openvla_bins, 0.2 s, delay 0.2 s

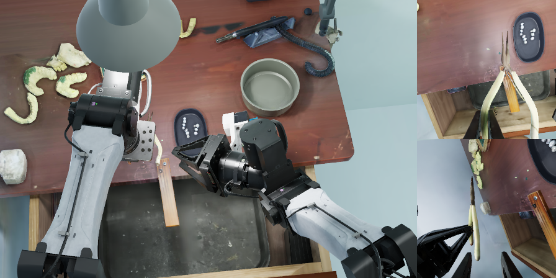R -46 34 1049, -86 -15 50, 30 64 70, 35. L -140 15 1049, 0 19 98, 99 10 -2, 10. Camera 1119, 0 -39 -92

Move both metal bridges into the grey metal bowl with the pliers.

128 127 128 128 128 128 93 128 128 128 128 128 128 0
